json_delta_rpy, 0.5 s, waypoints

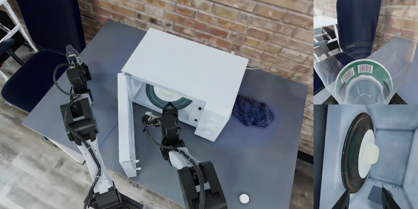R 444 139 115, 87 36 -34, 31 15 94, 45. L 474 654 102, 70 68 -20, 69 -72 -1, 55. Camera 2 -6 971, 44 21 -87, 43 -90 0

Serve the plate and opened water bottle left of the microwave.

{"right": {"position": {"x": 0.2, "y": 0.2, "z": 0.5}, "grip": 0.50}, "left": {"position": {"x": -0.4, "y": 5.7, "z": -0.9}, "rotation": {"roll": 0.2, "pitch": -1.1, "yaw": 1.0}, "grip": 0.15}}
